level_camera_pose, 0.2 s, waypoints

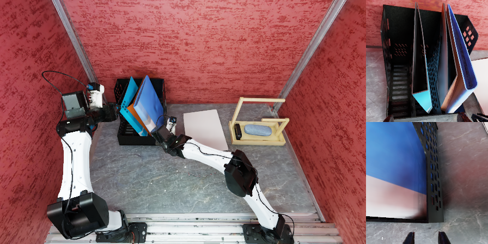R -81 764 523, -23 65 73, 94 35 -1, 23. L -289 555 519, 22 51 83, 97 -22 -12, 59. Camera 895, 1 78 63, 100 -2 0
R480691381477565573594535499023 L428639380522551583597478488059

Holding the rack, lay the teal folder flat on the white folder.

R480690381477564573594535499023 L427642378522557579596474492058
